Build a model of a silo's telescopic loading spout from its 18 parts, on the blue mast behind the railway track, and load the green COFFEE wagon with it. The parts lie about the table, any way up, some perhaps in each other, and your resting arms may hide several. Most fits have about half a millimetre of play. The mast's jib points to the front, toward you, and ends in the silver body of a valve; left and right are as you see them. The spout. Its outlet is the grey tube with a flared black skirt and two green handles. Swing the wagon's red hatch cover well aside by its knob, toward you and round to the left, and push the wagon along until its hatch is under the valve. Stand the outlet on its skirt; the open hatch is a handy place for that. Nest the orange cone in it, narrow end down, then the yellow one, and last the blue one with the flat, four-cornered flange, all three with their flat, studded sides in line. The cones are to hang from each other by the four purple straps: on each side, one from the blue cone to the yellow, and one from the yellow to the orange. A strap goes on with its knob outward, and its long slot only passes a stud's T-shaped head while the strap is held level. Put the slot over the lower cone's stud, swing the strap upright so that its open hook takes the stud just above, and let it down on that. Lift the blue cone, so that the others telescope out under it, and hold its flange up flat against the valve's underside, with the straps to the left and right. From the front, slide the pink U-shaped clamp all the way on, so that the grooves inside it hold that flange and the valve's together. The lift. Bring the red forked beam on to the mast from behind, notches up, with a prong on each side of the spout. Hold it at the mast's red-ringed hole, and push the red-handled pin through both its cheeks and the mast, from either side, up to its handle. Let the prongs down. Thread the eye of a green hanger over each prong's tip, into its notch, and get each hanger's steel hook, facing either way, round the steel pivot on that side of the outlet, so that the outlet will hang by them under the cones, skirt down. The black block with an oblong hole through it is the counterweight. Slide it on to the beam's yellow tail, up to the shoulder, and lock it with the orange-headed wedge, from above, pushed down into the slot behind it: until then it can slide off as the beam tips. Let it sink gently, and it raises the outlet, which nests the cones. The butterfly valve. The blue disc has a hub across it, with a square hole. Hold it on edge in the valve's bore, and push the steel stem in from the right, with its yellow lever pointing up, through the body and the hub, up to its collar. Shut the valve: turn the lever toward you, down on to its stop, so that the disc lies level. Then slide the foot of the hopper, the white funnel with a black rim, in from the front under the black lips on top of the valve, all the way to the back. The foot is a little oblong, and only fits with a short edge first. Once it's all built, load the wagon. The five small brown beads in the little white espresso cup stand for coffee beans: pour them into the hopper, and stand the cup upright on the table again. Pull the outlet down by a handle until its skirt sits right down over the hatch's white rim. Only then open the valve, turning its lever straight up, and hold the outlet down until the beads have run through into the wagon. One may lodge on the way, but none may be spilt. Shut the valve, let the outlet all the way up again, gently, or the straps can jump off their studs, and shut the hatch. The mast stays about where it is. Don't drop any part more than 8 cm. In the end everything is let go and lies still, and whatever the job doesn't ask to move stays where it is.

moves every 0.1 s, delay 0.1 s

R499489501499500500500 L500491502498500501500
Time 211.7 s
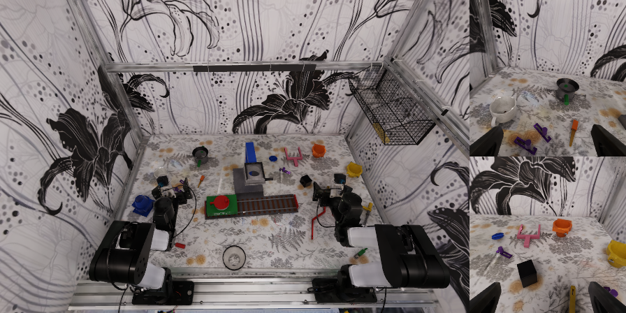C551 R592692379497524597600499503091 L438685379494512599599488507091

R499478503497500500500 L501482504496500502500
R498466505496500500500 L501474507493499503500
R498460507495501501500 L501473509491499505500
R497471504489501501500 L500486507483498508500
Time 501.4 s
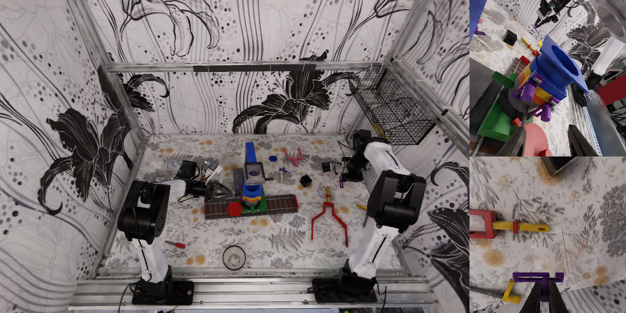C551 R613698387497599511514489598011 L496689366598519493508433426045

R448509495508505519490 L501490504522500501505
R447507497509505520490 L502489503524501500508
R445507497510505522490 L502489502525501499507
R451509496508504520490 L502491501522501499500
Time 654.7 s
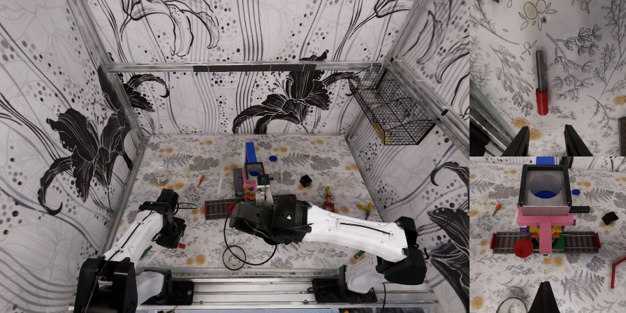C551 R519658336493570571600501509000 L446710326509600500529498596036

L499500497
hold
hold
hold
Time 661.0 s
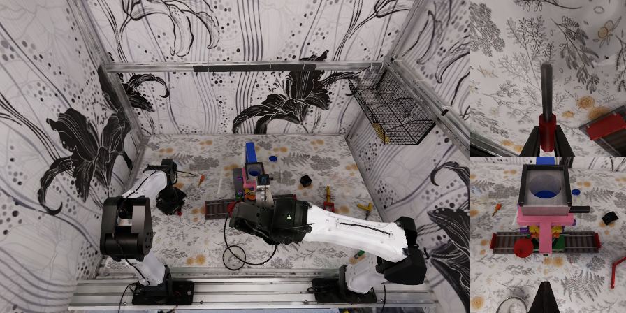C551 R519658336493570571600501509000 L440707355506600494562501578014

L493520527502512500490
L494523518501510500490
L496519513501507500490
L498517511501505501490
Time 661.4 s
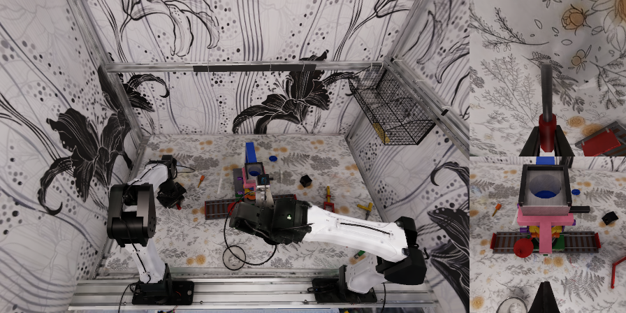C551 R519658336493570571600500509000 L438712363506600494570500571014

L499516509502503501490
L499516506
L500516504
L500518500
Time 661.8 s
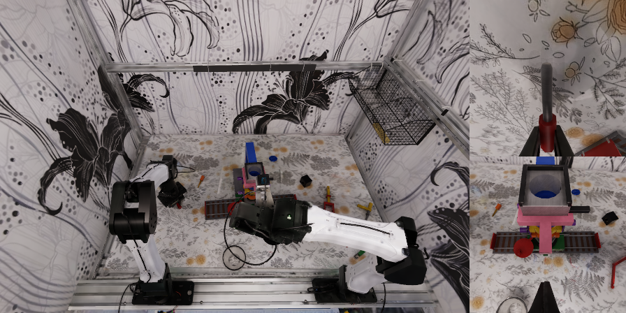C551 R519658336493570571600500509000 L438714365505600497572498569014

L500517497
L500518495
L500518495
L500518494
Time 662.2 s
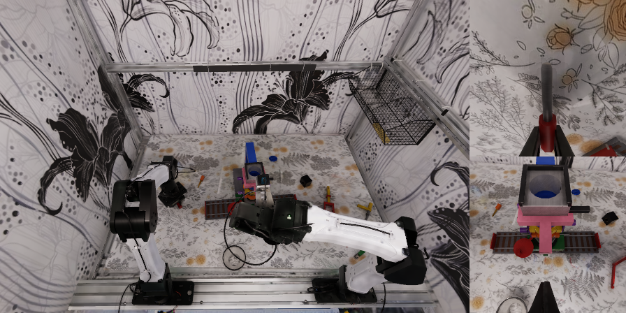C551 R519658336493570571600500509000 L438716367505600498573498569014

L500516494
L501513494
L501511494
L500511494
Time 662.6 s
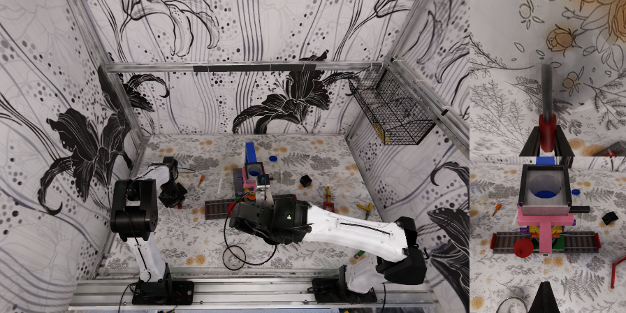C551 R519658336493570571600500509000 L438718367505600498573497569014

L501511494
L501510494
L501506497
L501502499
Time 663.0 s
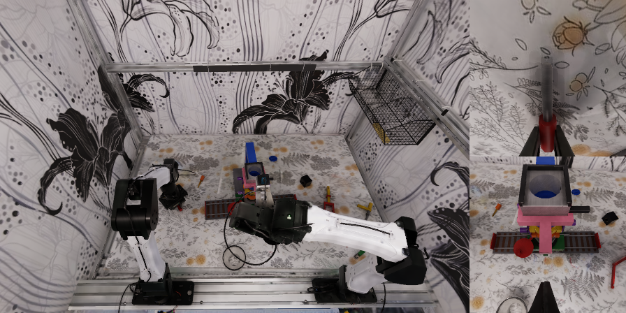C551 R519658336493570571600500509000 L437720365505600496573499569014

hold
hold
hold
L500500499499500500514
L500500499499500500514
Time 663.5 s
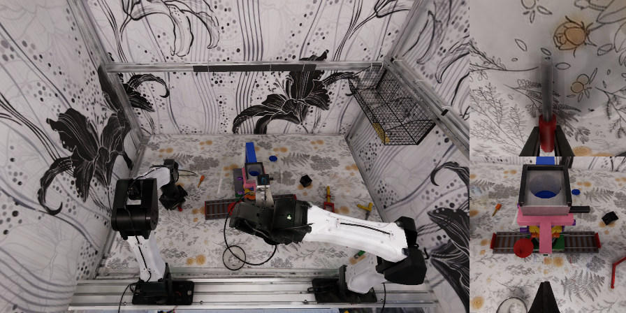C551 R519658336493570571600500509000 L437720365505600496573499569015

L500500500500500500512
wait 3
L500492500
L499485500
L499473501
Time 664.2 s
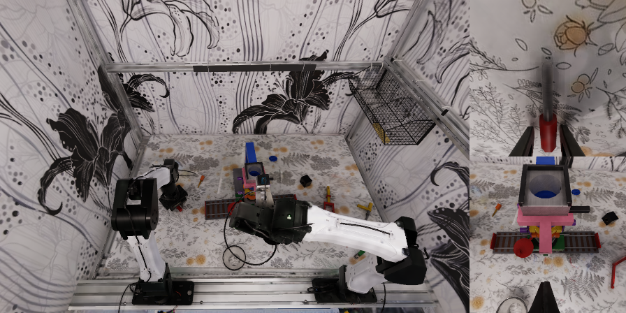C551 R519658336493570571600500509000 L437720365505600495573500569027

L499461504
L499464506
L499472504
L499482500
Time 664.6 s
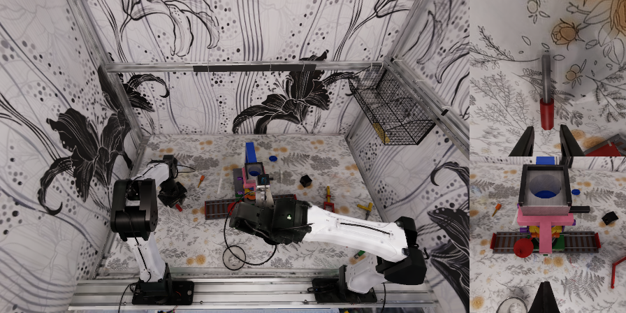C551 R519658336493570571600500509000 L437714365505600494573500569027

L499488500
L499488503
L499489504
L499491505
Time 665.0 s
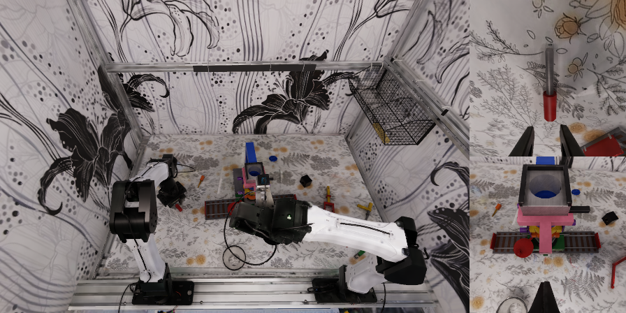C551 R519658336493570571600500509000 L437712364505600493573501568027

L499495503
L499499502
hold
hold
